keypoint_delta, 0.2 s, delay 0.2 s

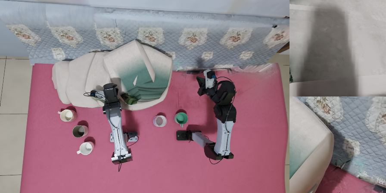R 373 832 234, -40 50 77, 90 2 45, 0. L -131 978 182, -22 83 51, 19 -48 86, 0. Camera 1220, 9 98 15, 100 -9 0

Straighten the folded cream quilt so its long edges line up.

R500500500 L486528521473509471472503469
